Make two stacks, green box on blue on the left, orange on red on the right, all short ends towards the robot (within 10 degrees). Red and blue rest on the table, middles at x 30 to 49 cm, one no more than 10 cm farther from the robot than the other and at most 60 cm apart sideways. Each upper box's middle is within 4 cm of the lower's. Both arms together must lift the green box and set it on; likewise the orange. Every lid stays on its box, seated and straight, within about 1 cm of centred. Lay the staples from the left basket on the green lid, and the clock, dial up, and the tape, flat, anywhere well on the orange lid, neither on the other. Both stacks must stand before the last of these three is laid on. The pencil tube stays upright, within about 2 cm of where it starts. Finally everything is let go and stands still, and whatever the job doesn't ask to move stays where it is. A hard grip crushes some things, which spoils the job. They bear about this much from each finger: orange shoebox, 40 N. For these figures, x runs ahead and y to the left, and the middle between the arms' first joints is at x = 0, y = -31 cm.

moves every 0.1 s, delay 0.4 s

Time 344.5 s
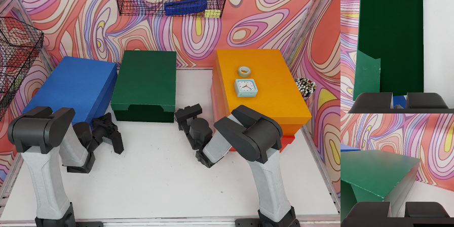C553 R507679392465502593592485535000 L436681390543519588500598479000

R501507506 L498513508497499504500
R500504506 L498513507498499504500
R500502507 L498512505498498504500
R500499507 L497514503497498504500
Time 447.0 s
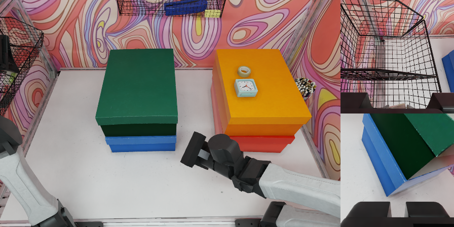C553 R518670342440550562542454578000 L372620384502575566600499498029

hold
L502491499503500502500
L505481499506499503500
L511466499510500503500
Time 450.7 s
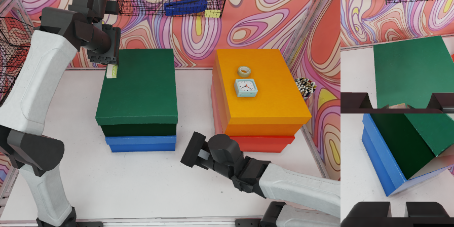C553 R518670342440550562542454578000 L457615386510574567599500486029

L499528496498497502500
L498519497499497502500
L496515497500498502500
L497514499
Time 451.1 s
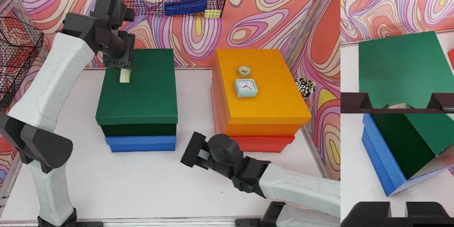C553 R518670342440550562542454578000 L463624388510576565599499486029

L497516498
L497516498499498502500
L497513499498498502500
L498512501498498502500
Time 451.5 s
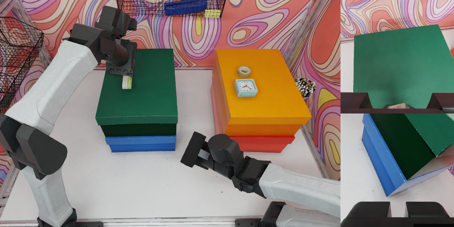C553 R518670342440550562542454578000 L463627387509575565599499487029

L499511503498498502500
L500514505497498502500
L501516507497498502500
L501515507497499502500
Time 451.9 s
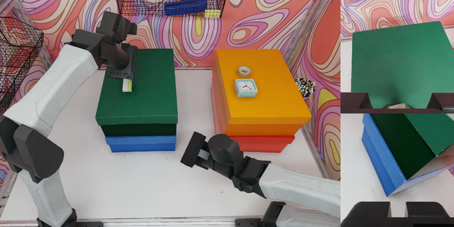C553 R518670342440550562542454578000 L463630387509575565599499487029

L501515506497499502500
L501515506497499502500
L501515506497499502500
L501515507497499502500
L501515507497499502500
L500513506497499502500
L500509505
L500506504
L500507504
L500508504
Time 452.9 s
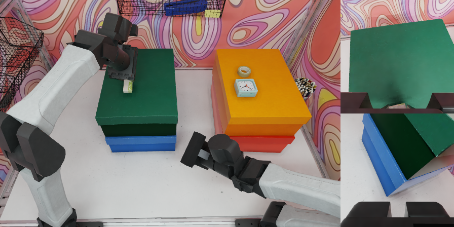C553 R518670342440550562542454578000 L463632387509577564599500487029

L499508503
L499508503
L500508503
L500508503
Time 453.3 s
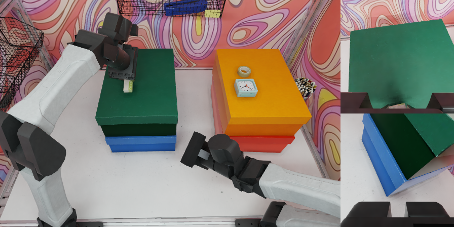C553 R518670342440550562542454578000 L463631388509576564599499487029

L499508504
L499508504
L500508503
L500508503
L499508503
L499508503
L499509503
L500508503
L499508503
L500508503
L499508503
L498508502499499501500
L497509500
L497508498500499501500
L497508497501499501500
L496506496
L496500496
L496500496
L496500496
L496501496
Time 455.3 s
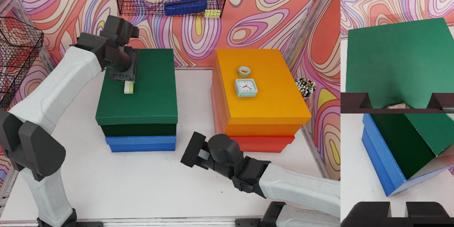C553 R518670342440550562542454578000 L463634388509576564599499487029

L496500496
L496500497
L496500497500499501514
L496500497500499501509
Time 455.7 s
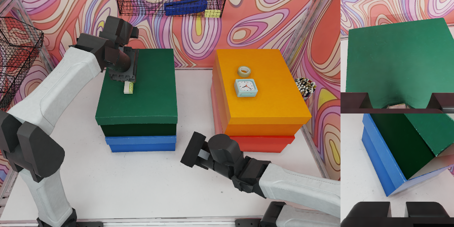C553 R518670342440550562542454578000 L463634388509576564599499487029

L496499497
L496500497500499501495
L496499497
L496499497
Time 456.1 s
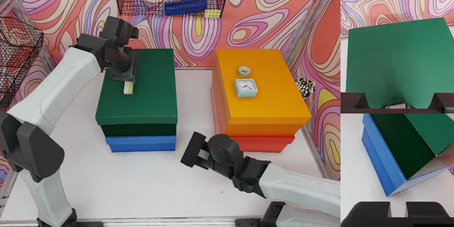C553 R518670342440550562542454578000 L463634388509576564599499487043

L496499497
L496499497
L498500499500499500515
L499501500500500500515
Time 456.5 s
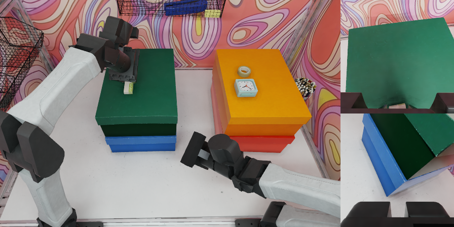C553 R518670342440550562542454578000 L463634388509576564599499487037

L499502500499500500506
hold
hold
hold
L500495499501500500500
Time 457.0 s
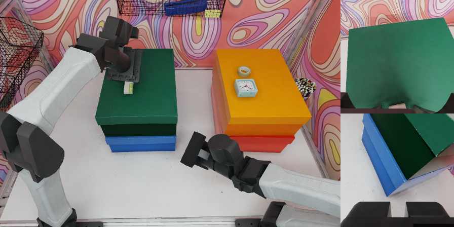C553 R518670342440550562542454578000 L463634388509576564599499487052

L500488499503500499500
L498475496507500499509
L496463493512500498509
L492457485514500498511
L489460478515500499500
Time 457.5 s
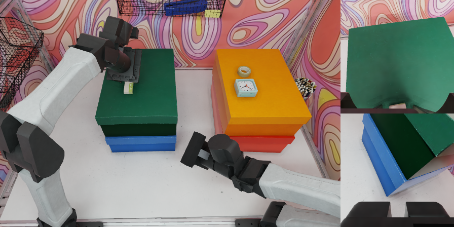C553 R518670342440550562542454578000 L463633388509576564599499487054

L488474474510500500508
L489488477506500502500
L491497482504500503500
L495503490502500503500
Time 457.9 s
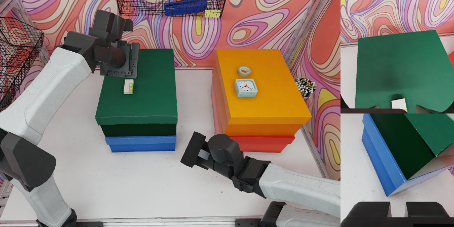C553 R518670342440550562542454578000 L461621384512566574599497487066

L496502491502500503500
L495501492502500502500
L495501491
L495499492
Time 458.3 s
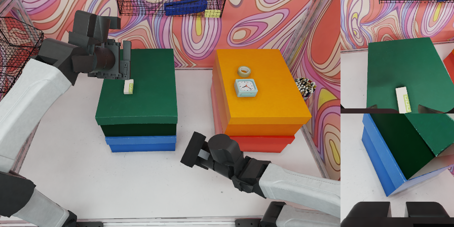C553 R518670342440550562542454578000 L458615376512561578599497487071

L496500493502500502500
L496502493
L496503493
L497502495501500502500
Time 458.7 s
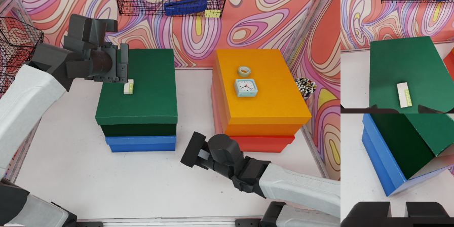C553 R518670342440550562542454578000 L457614374512560579599497488071

L498504497
L499505499
L500506500
L500507500
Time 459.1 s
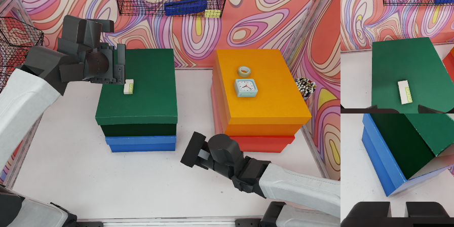C553 R518670342440550562542454578000 L456613371512558580599497488071

L500507500
L499506500
L499505501
L500505501
L500505501
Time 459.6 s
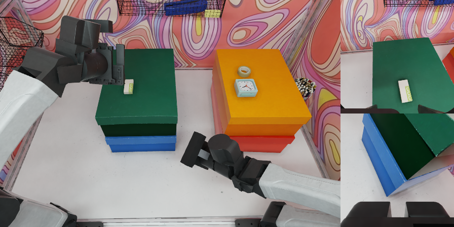C553 R518670342440550562542454578000 L456613371512558580599497488071

L499505501
L500505501
L500505501
L499505501
L499505501
L499505501
L499505501
L500505501
L500504501
L500503500
L500502500
L500502500
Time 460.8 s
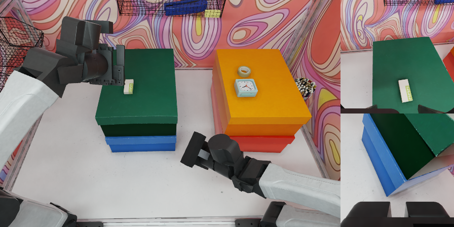C553 R518670342440550562542454578000 L456613371511559580599498488071

hold
hold
hold
hold
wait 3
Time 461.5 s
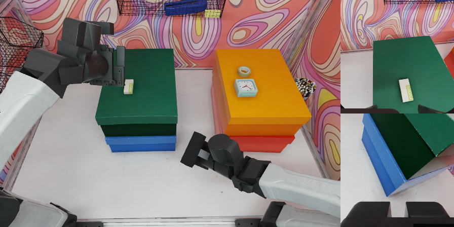C553 R518670342440550562542454578000 L456614371511559580599498488071

R500500500500500500540
R500500500500500500540
R500500500500500500540
R500500500500500500540
R500500500500500500526
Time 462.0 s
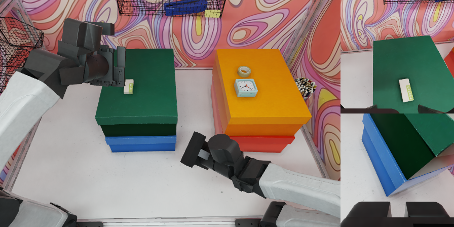C553 R518670342440550562542454578020 L456614371511559580599499488071

R500500500500500500513
hold
hold
hold
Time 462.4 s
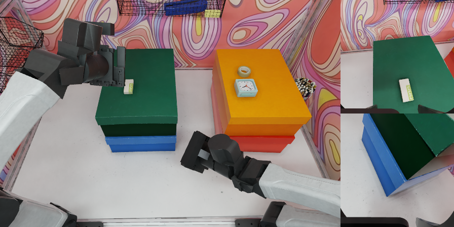C553 R518670342440550562542454578075 L456614371511559580599499488071

hold
hold
hold
hold
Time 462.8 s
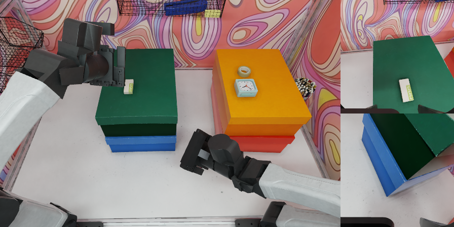C553 R518670342440550562542454578074 L456614371511559580599499488071

hold
hold
hold
hold
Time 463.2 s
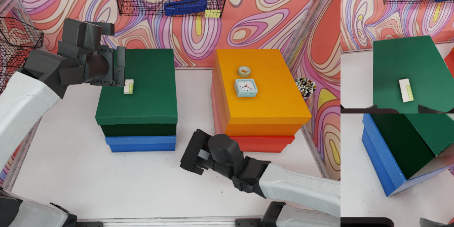C553 R518670342440550562542454578074 L456614371511559580599499488071

hold
hold
hold
hold
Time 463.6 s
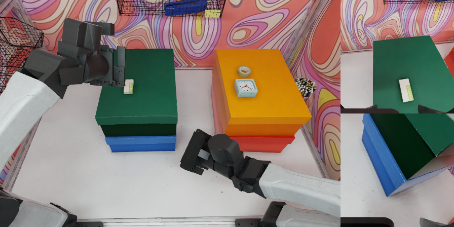C553 R518670342440550562542454578074 L456614371511559580599499488071

hold
hold
hold
hold
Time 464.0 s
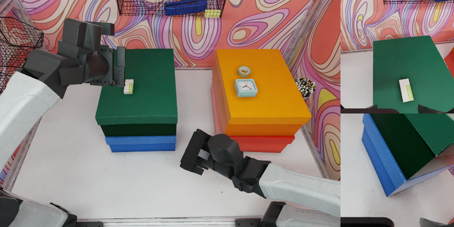C553 R518670342440550562542454578074 L456614371511559580599499488071

done
